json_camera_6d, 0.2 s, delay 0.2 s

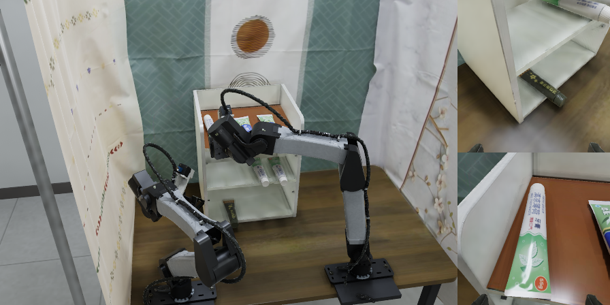R -17 -36 1331, -28 -19 94, 95 -19 25, 69. L -112 140 1344, 53 -4 85, 82 29 -49, 70. Camera 1061, -1 -83 -55
{"right": {"position": [-0.017, -0.036, 1.331], "rotation": [-0.130, -0.963, -0.238, 0.951, -0.189, 0.246], "gripper": 0.069}, "left": {"position": [-0.112, 0.140, 1.344], "rotation": [0.224, -0.957, -0.184, 0.821, 0.288, -0.494], "gripper": 0.070}}

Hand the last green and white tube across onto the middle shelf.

{"right": {"position": [-0.017, -0.036, 1.331], "rotation": [-0.130, -0.963, -0.238, 0.951, -0.189, 0.246], "gripper": 0.070}, "left": {"position": [-0.108, 0.132, 1.338], "rotation": [0.232, -0.946, -0.226, 0.804, 0.318, -0.503], "gripper": 0.070}}
